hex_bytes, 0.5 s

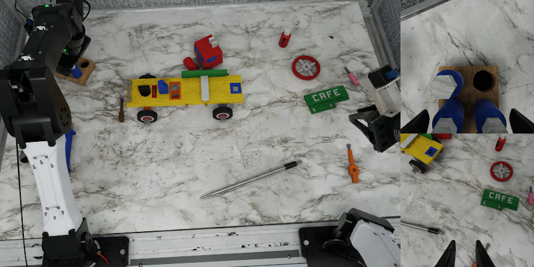R 323 578 274, -36 75 56, 85 0 53, 23. L -397 734 535, -47 86 18, 36 0 93, 86. Camera 790, -1 93 38, 100 1 0

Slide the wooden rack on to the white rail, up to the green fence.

800800800800800800BE77F47F980D8047F980317D
